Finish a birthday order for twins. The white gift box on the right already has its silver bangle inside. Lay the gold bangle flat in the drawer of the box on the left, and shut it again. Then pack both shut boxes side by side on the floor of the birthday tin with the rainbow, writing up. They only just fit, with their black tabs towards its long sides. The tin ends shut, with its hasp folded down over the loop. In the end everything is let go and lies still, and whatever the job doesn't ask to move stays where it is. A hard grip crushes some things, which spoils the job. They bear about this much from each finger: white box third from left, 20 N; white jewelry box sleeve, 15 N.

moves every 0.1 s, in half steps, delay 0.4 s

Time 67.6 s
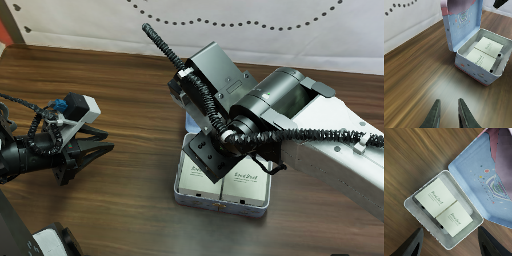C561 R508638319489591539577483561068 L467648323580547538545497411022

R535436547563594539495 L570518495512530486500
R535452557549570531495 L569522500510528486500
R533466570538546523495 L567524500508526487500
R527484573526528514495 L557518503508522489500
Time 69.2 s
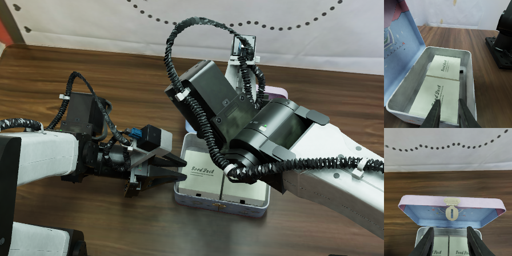C561 R516629336512564576599499485041 L497656313595530498499498400022

R504492501
R502494500
R500496498
R500496498
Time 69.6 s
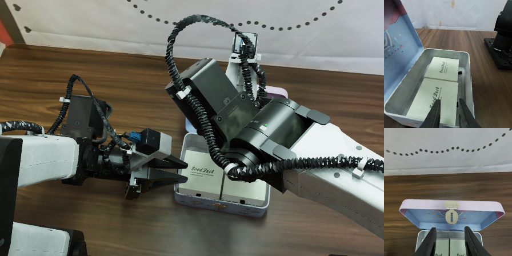C561 R516628336513563577599499484036 L497656313596528498498499400022

R500496498
R500496498
hold
hold
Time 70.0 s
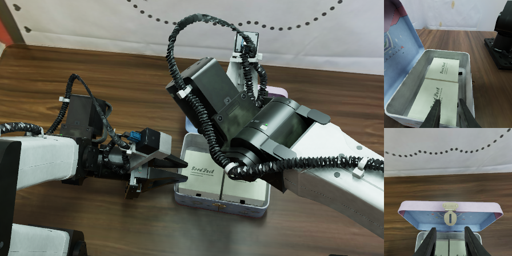C561 R517628337513562577599499483036 L497656313596528498498500400022

hold
hold
R501508510 L500516498
R503516522500502498500 L498528498
R505522532 L498540498
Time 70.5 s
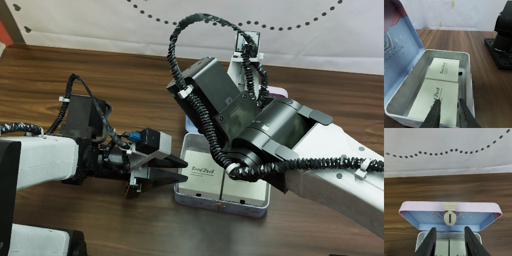C561 R517627337513562577599500483036 L497656313596528498498500400022

R501532536498502498500 L496544501
R496534525 L497530505
R492534513494498499500 L495530505503500506500
R491528505494496499500 L494530503501498510500
R492528503494496499500 L492530503500496512500
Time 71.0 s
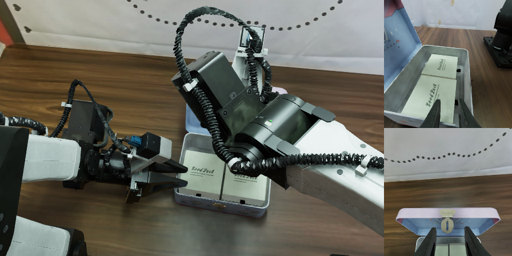C561 R519627340515560578598501480036 L498658312597526497497499400022

R492530501494496499495 L493530505500494514500
R494530501493496497495 L493530505500494514500
R494528499491496497494 L493530505500496514500
R496516501494496499494 L492530503498496514500
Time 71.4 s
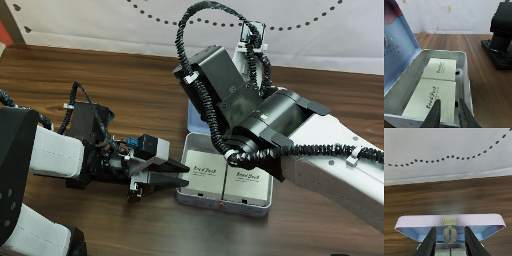C561 R518627342516560579598501479036 L498658312597522495495500400022

R496506501498498500494 L493530505498496514500
R498502500500498502494 L493530505498494514500
R498500498500500500494 L493530505496494515500
R500500498500500500494 L493530505496494515500
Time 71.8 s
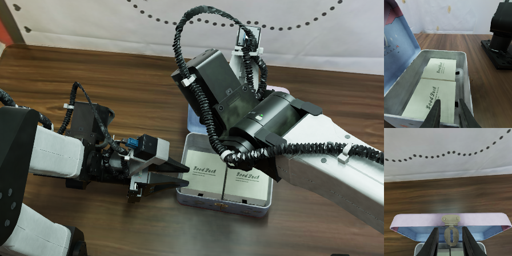C561 R518631342516562577598499481027 L498658311597522495495501400022

R498498498500500500494 L493530505496494515500
R500498498500500500494 L493532505496494517500
R500498498500500500494 L493530505496494517500
R500498500500500500495 L493530505496494515500
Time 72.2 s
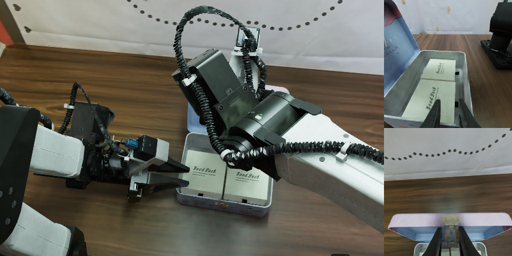C561 R518631342515562577598499481020 L498658311598521495494502400022

R500498500500500500495 L493530505496494515500
R500498500500500500507 L494528503496496515500
L492528503498496514500
L492528503498494514500
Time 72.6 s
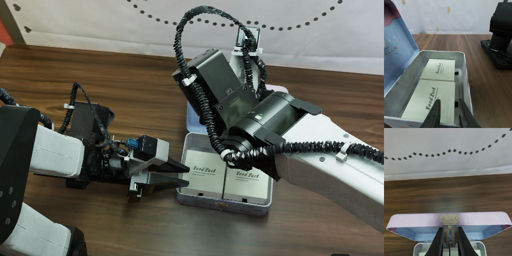C561 R518631342516562577598499481018 L498658311598521495494502400022

L494528503496494515500
L494530503496494515500
L492530503496494515500
L493530505496494515500
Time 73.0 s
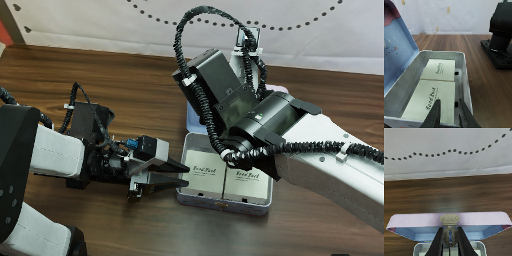C561 R518631342516562577598499481018 L498658311598521495494502400022

L492528503496494515500
R497496482502500500500 L494528503496494515500
R495492464504500499500 L494530503496494515500
R490494433508500499500 L492530503496494515500
R486496407510500499500 L493530505496494515500
R488510395512504500500 L492530503496494515500
R492522394514506500500 L494528503498496516500
R495536402512510502500 L483518505498496516500
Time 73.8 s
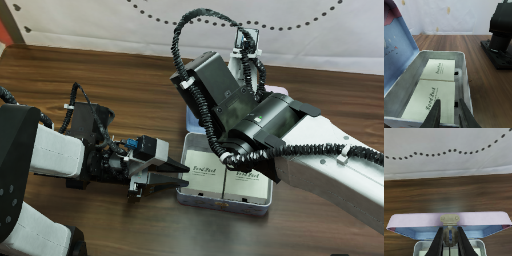C561 R517631340515561578598499482018 L498658311598521495494502400022

R498546405511512504500 L473508508498496516500
R499558415509514507500 L456484515495492523508
R504562422511514504500 L442462519496492529508
R512570433510514502500 L448446520496490541505
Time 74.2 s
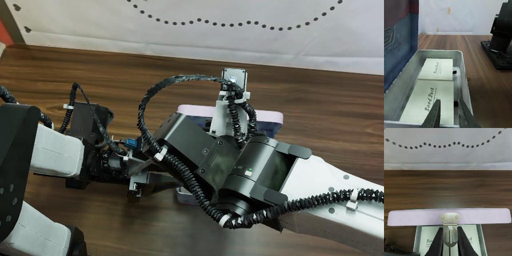C561 R512632322514556582599496486018 L498658312598521495494502400022

R520576442510514500500 L462436514491488550500
R520578457510512499500 L477446506490490544500
R517578465508510499500 L485458508487488534500
R517566479506510501500 L492480499481490519500
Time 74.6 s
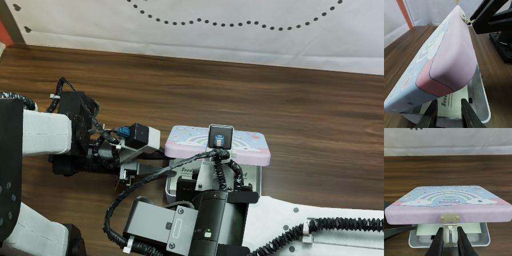C561 R508641310512557581599500486018 L491657318594533502501503400029

R518556487506508501500 L495492491479494509500
R517548491504506501500 L499490494486496504500
R513544492 L502484498492498499500
R511530494 L502482500494498499500
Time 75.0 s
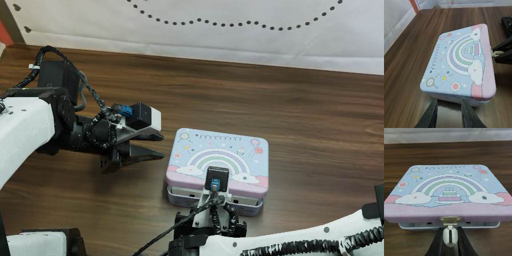C561 R508654302515555582598499482018 L487650321585552508505508400030

R512516496 L504480501
R512508498 L504484501
R512506498 L504488499
R512504498 L502494498
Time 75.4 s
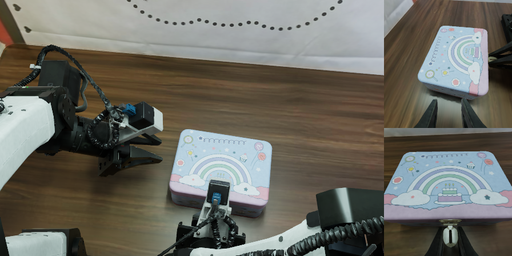C561 R508661301517554582598499480018 L486651320583556507507502400030

R512504498 L502494498
R510502499 L502494500
R510502499 L500496502
R508502499
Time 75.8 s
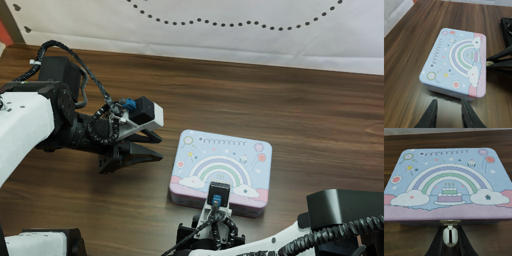C561 R508662301517554582598500479018 L486649320583556506507499400030

R508502501
R506502501
R506500499
R506500499
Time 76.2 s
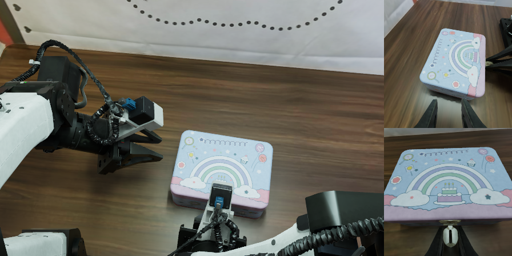C561 R509663301517554583598502479018 L486649320583556506507500400030

R506500499
R506500499
R506500499
R504500499
R506500499
R504500499
R504500499
R504500499
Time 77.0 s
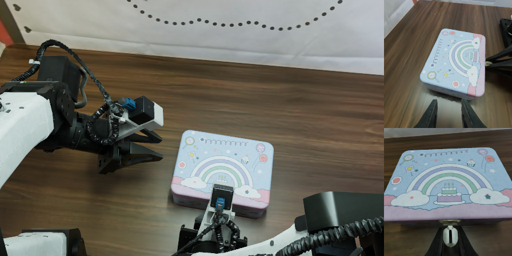C561 R509663301517553583598502479018 L486648320583556506507500400030

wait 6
R502500500499498496514
R502500500500498498510
R498500502502498500506
R492496503
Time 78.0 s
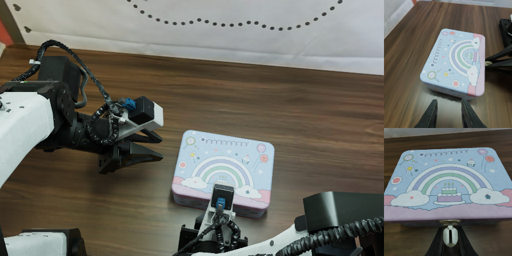C561 R509663301517553583598502479018 L486648320583555506507500400030

R488496504505498505500
R490496503505500505500
R488482500503500506500 L520504497
R487468496503500506500 L537508492
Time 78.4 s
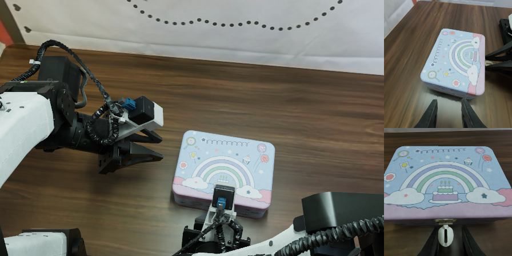C561 R511663300519554582598498479029 L486648320583555506507500400030

R487454494503500506495 L567520488
R484442490503500508495 L585532485
R487452492503500510494 L564542496502490502500
R491464495503502508494 L537544519506484501500
R496490499503502508494 L511542533508482501500
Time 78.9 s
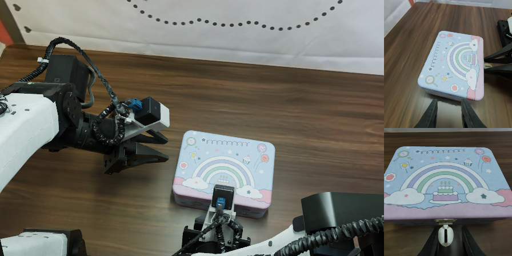C561 R511663300520554582598496479028 L490648319584555503504499400030

R492506499501502508494 L503546530510486502500
R488526500501502510494 L499536520509490503500
R488544500501500510494 L498522516509492503500
R490552500501500510495 L496522511505492505500
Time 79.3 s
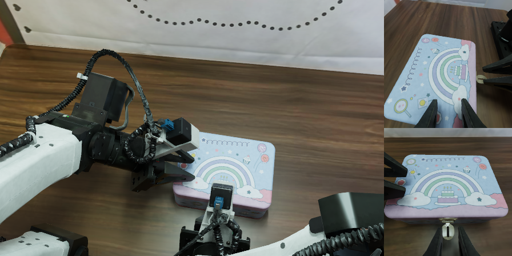C561 R510658299519553582598496480019 L500654313584555499501496400030

R488548498502502512495 L495522507503492508500
R482530499502500514500 L495522505503492508500
R482516499502500516500 L494522503503492508500
R484506498502500516500 L492520503501494508500
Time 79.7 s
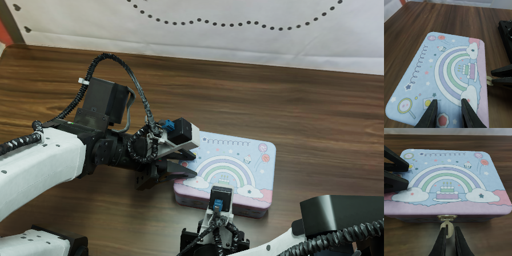C561 R511662299521553582598494479011 L501657316585553502503498400030

R486502498502500512500 L492520501499494508500
R488500498502500512500 L492520499497494509500
R488500500501500510500 L492518499497494509500
R490500500501502510500 L491518497497496509500
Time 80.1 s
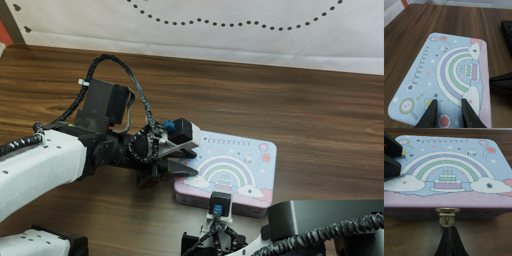C561 R511667299520553582598495479004 L501657317585552504504501400030

R494498501501502506500 L491518497497496509500
R496498501 L491518497497496509500
R496498501 L491518497497496509500
R496498501 L491518497497496509500
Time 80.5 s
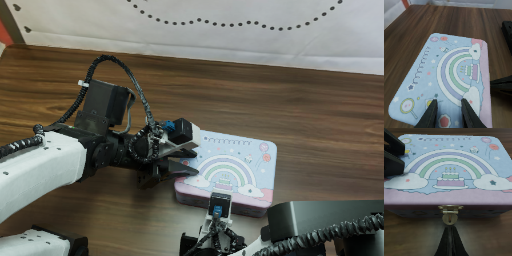C561 R510667299519553582598497479004 L501657317586551505505501400030

R498498500 L491518497497496509500
R498498500 L491518497497496509500
R498498500 L491518497497496509500
R498498500 L491518497497496509500
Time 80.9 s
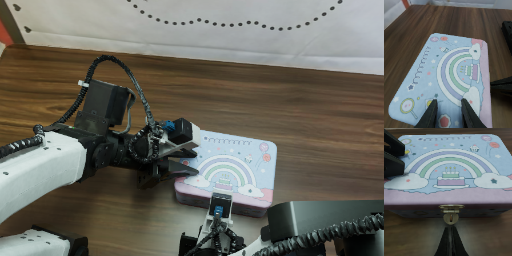C561 R510667299519554582598499478004 L502657317586551505505501400030

R498498500 L491518497497496509500
L491518497497496509500
R496498501 L490518498497496509500
R496498501 L490518498497496509500
L490518498497496509500
L489518496497496509500
L491518495497496509500
L491518495495496509500
L491518497495496509500
L490518498495496509500
R503498504502500500508 L490518498495496509500
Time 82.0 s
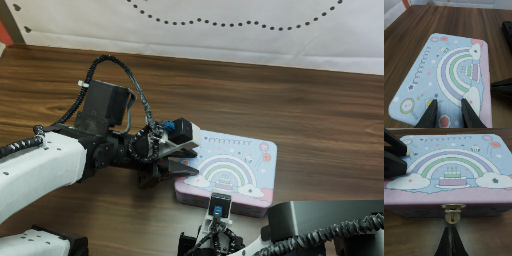C561 R509667299518554582598500478004 L502657317586551505505501400030

R505498509502500500508 L491518495495496509500
R508500515500500500505 L491518497497496509500
R509500519 L491518497497496509500
R511500521 L490518498496496511500
R513500518 L490518498498496510500
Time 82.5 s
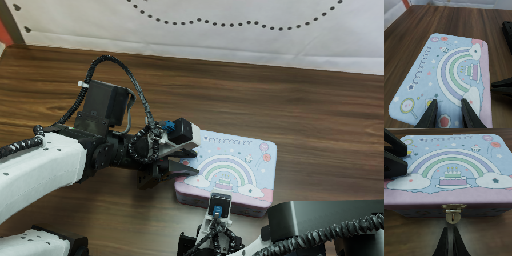C561 R509667299518554583598500479009 L502657317586551505505501400030

R510502513 L490518498497496509500
R510502511 L491518497497498509500
R509500509 L491518495497498509500
R509500507 L491518495497498509500
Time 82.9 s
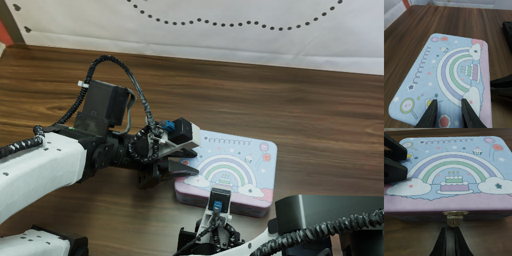C561 R509667301518554582598500478011 L502657317586551505505501400030

R509500507 L491518495497498509500
R509500507 L491518495495498509500
R507498507 L491518495495498509500
R505498503 L491516495497498509500
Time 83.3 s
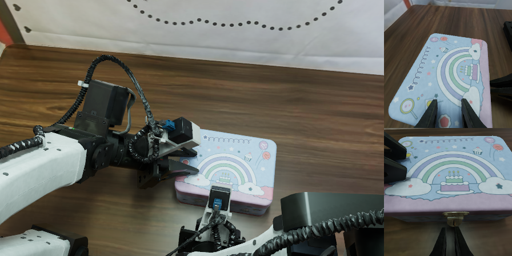C561 R509667301518554582598499479011 L502657317586551506506501400030

L491516495497498509500
L491516495497498509500
L491518495495498509500
L491516495497498509500
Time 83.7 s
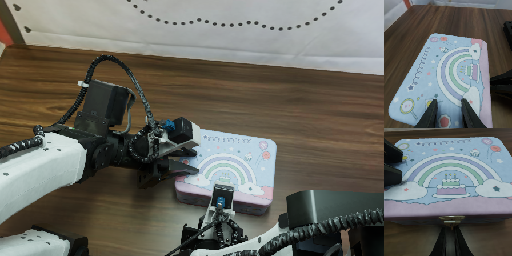C561 R510667302518554582598500479011 L502657317586551506506502400030

L491516495497498509500
R498496484 L491510495497498509500
R496490472 L491502495497498509500
R501462465492494499520 L487482496497498509530
R504434463484488500520 L483462496495498509530
R531416475476482500540 L464456503493486509516
R552414486471474494531 L451446513497476507500
